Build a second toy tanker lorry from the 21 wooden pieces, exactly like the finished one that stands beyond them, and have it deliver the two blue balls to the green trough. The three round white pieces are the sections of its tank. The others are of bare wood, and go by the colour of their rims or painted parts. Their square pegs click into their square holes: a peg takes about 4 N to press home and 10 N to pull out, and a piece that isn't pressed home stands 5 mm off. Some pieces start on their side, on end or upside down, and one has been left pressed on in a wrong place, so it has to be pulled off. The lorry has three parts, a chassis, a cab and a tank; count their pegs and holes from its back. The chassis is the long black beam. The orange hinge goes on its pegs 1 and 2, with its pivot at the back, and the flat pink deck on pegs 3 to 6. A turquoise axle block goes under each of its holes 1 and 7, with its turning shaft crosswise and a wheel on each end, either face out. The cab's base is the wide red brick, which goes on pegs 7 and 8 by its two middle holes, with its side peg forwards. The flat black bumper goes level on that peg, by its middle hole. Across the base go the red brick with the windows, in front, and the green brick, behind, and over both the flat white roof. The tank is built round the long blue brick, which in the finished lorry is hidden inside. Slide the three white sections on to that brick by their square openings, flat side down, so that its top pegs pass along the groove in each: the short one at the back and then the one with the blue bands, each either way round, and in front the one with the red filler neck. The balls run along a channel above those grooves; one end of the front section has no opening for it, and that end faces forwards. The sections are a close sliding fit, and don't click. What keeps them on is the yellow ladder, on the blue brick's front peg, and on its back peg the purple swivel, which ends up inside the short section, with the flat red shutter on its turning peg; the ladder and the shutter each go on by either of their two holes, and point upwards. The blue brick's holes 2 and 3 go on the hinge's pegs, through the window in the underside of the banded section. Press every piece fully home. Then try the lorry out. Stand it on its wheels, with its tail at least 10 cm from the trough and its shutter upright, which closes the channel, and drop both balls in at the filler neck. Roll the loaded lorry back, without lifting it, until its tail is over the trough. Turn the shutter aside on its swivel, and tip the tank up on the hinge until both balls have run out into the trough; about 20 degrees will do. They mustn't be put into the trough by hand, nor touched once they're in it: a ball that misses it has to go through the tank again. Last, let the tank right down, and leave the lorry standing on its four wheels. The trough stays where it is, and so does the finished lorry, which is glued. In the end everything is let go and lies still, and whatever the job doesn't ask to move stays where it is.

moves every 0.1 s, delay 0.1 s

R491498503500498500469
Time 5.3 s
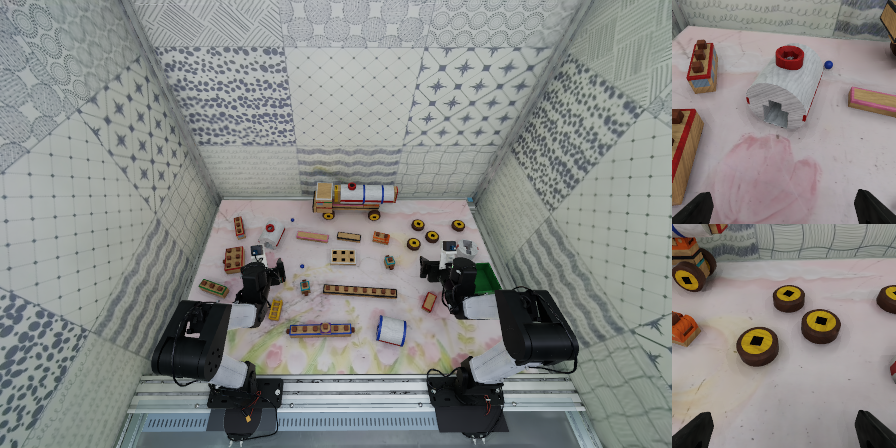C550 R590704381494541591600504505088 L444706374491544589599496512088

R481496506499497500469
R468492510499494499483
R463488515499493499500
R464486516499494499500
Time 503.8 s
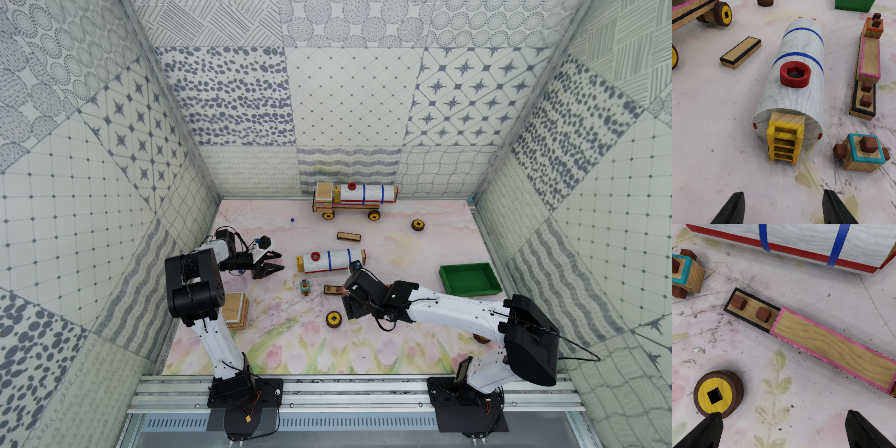C550 R522697341476585547593506536075 L457703373585544528532497405048

R534494514497508500500 L494487512505485499500
R539493518497509501500 L495487509504484499500
R532494514498507500500 L495487510505486500500
R531494512497505500500 L494487512506485501500
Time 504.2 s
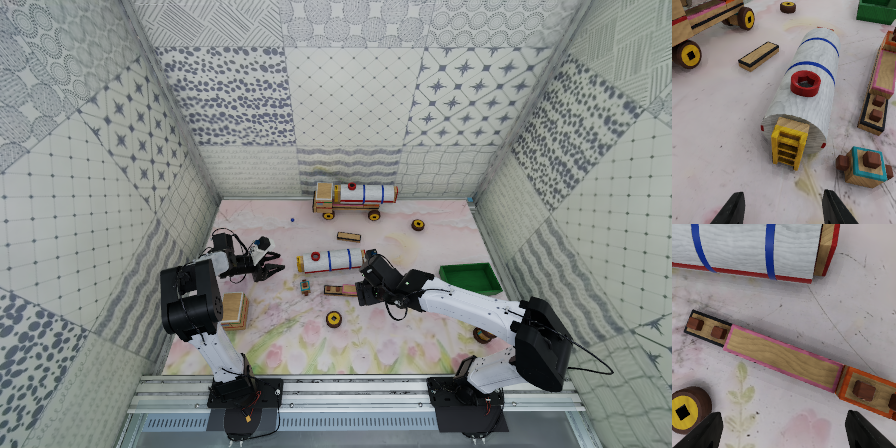C550 R532695348480585548596508525075 L457702372582542539545496411048

R532494513497504500500 L495488511506483502500
R536490517497505500500 L495489509505481502500
R534486517499504501500 L496485510506477502500
R526484514499502501500 L496483512507474502500
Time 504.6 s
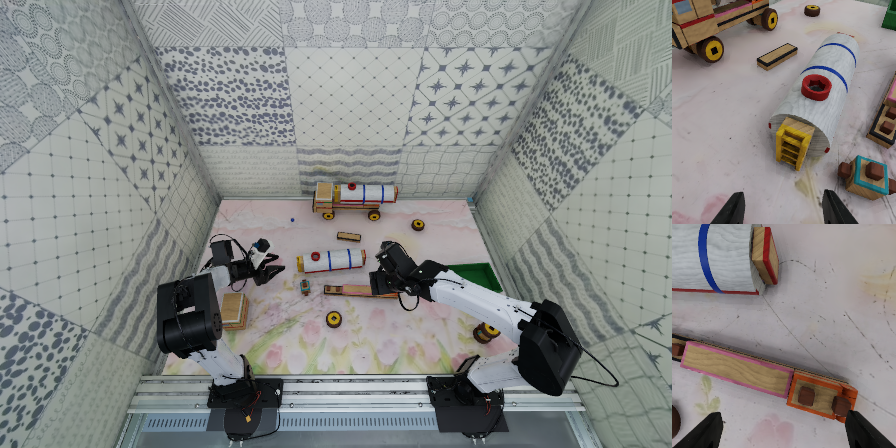C550 R542695353485587546598507518075 L457701371576543549556496418048

R513486508 L496483511507471501500
R504488503 L494481513508469501500
R500491499501498502500 L493480513509468501500
R499492499 L492479513509467500500
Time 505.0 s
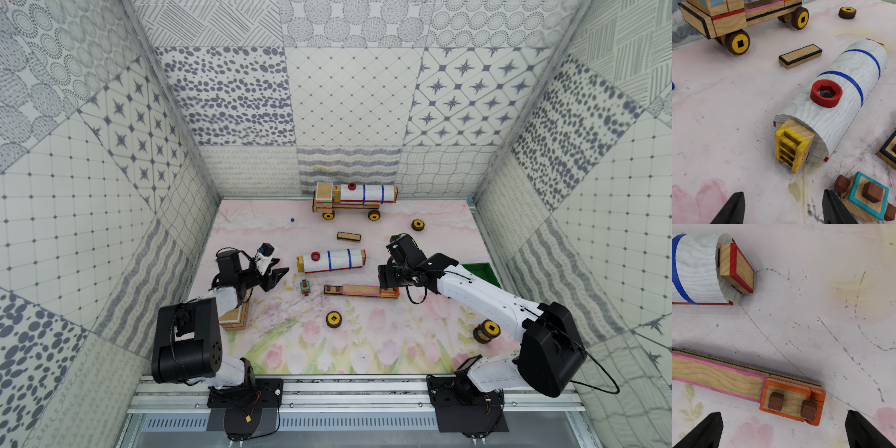C550 R547693356486588545598507516075 L460701368560545567576496435048

R499491500 L492479511509466500500
R499492501 L491480510509465500500
R500493501 L490481508509464499500
R500495501 L488481507509463499500
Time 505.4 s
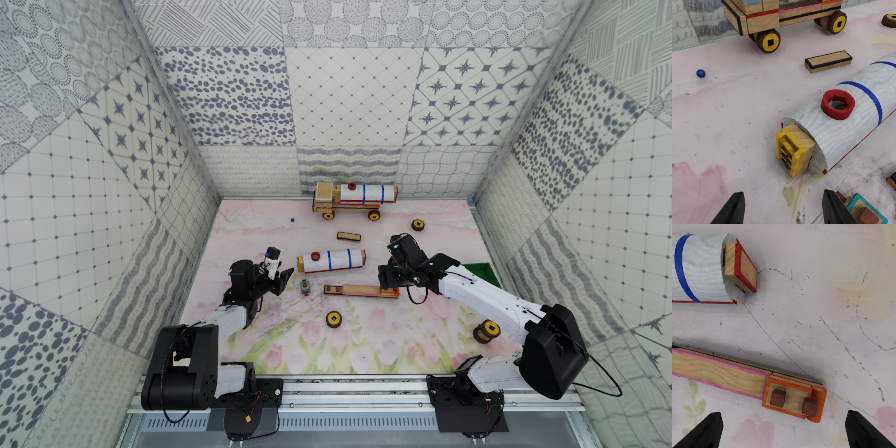C550 R547692356485588546598509517075 L463700366543545578588499452048

R500497501 L487483506509462498500
R500498501 L487483504510461498500
L487484502510460498500
L487485500510460497500
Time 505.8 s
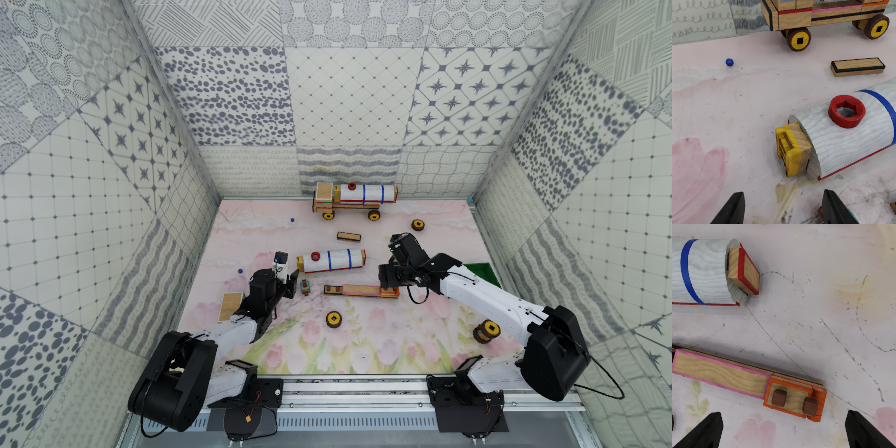C550 R547691356484587546598509517075 L467701364521545587597501475048

L487488498510459497500
L488491495509459497500
L496493491510467496500
L503493489511474495500
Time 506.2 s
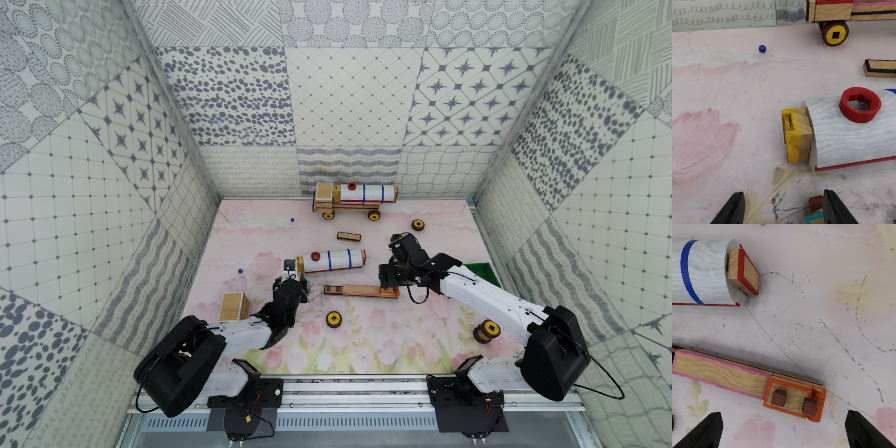C550 R547691356484587546598509517076 L470704360496544590600504502048

L501495490509481496500
L502497492509485496500
L504497495509487496500
L507499496508489496500
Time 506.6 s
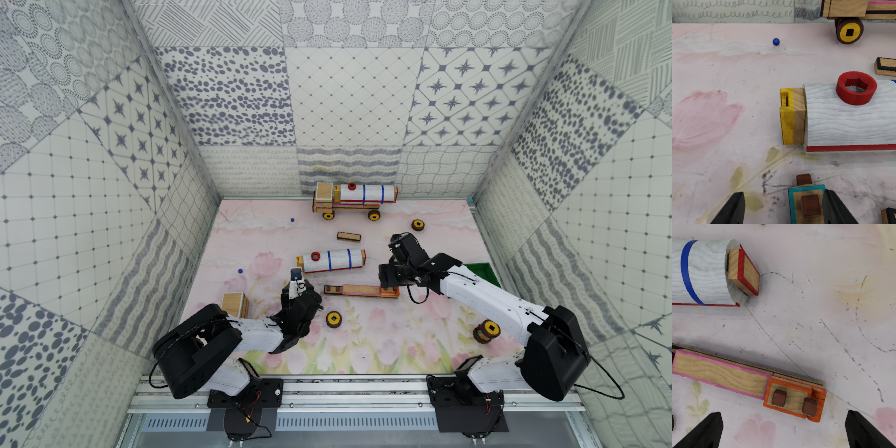C550 R547691356484587546598509517076 L473707355486542590599505513048

L508497497508491495500
L506493500509492495500
L504492501508492495500
L504492503508493496500
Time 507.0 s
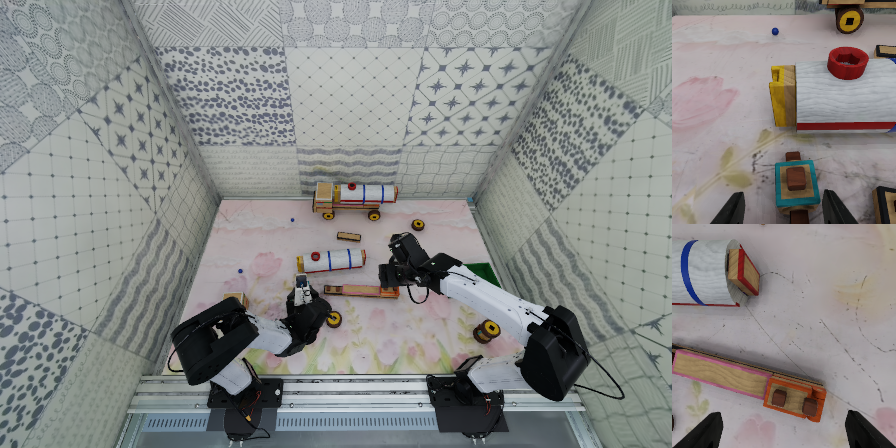C550 R547691356484587546598509517076 L476711352484542589599505516048

L504492504508493496500
L503495504507494496500
L503495505507494496500
L503494505507494496500
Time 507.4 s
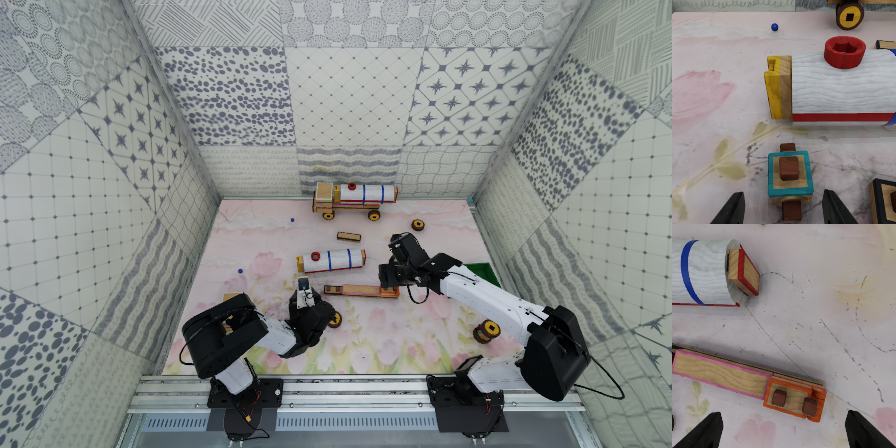C550 R547691356484587546598509517076 L477713351483541589598505517048

L503491506507495496500
L502489506507495496500
L501487506507495496500
L500488506507495497500
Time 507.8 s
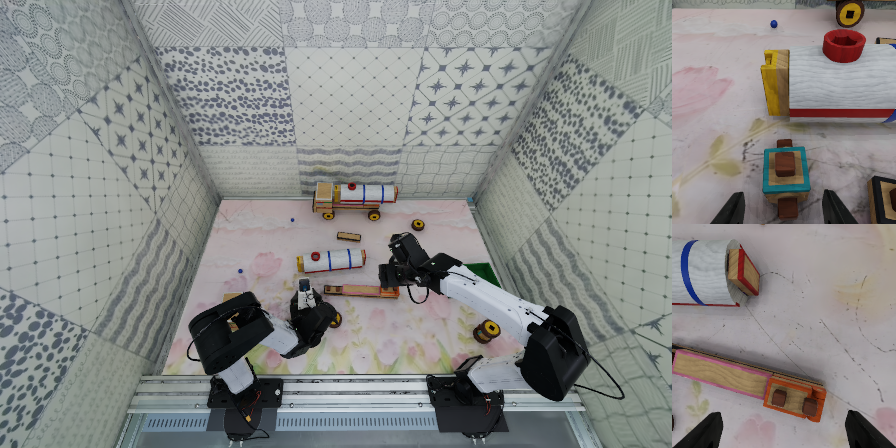C550 R547691356484587546598509517076 L478714351483541589598504517048

L500488506507495497500
L500488505507495497500
L500490504506496498500
L500493503504497499500
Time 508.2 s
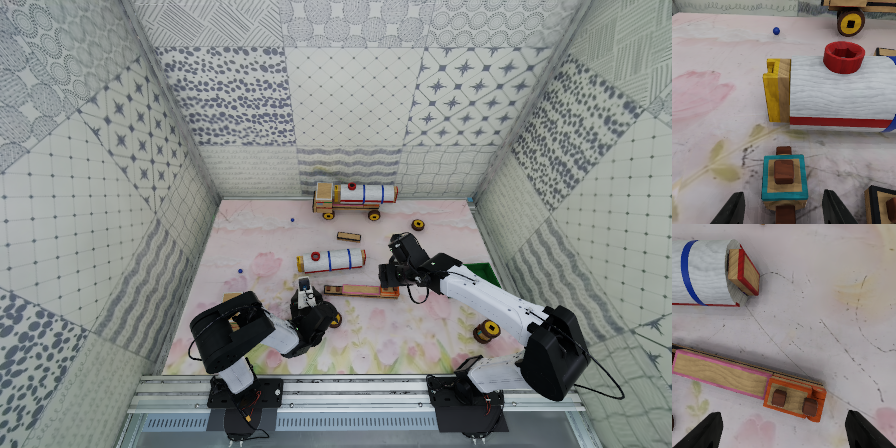C550 R547691356484587546598509517076 L478713352481538590598502520048

L499496501
hold
hold
hold
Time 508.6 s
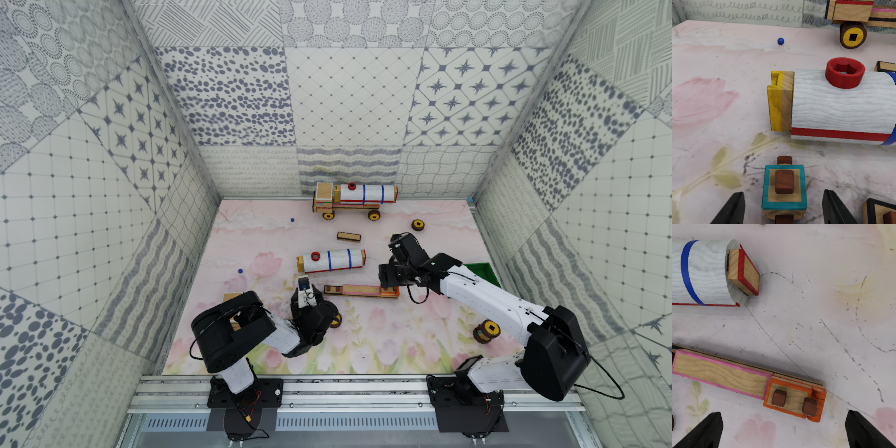C550 R547691356484587546598509517076 L478711352479535591597500522048

hold
L499507504
L498513508
L498517511
L498517512
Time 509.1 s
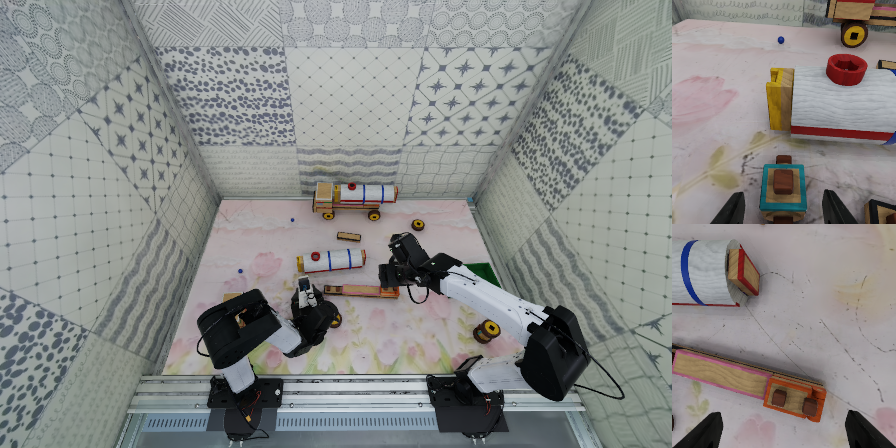C550 R547691356484587546598509517076 L478714354478536591597501523048

L500512511
L501509510
L502507508
L502507508
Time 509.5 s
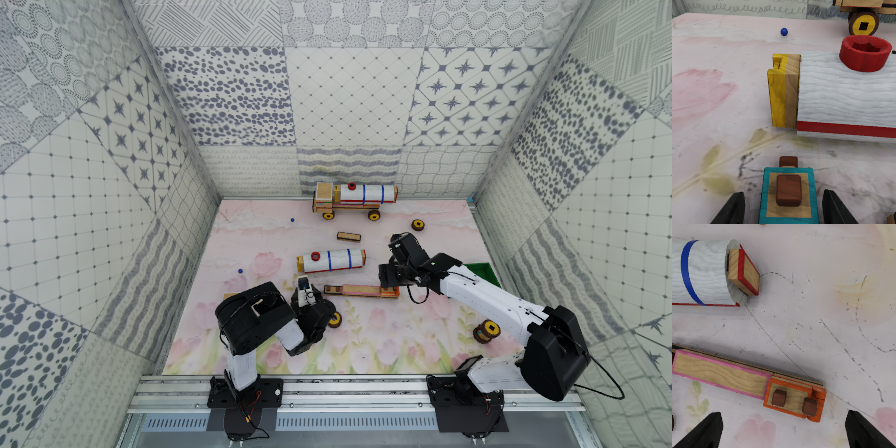C550 R547691356484587546598509517076 L477717356478536591597501524048

L502508507
L501508508
L501507507
L502505506
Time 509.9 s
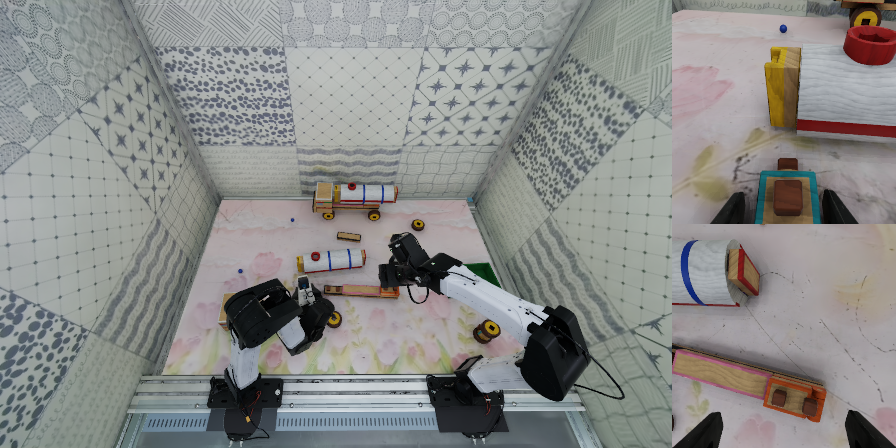C550 R547691356484587546598509517076 L476720358478535591597501524048

L502503504
L502502503
L501503502
L501503502
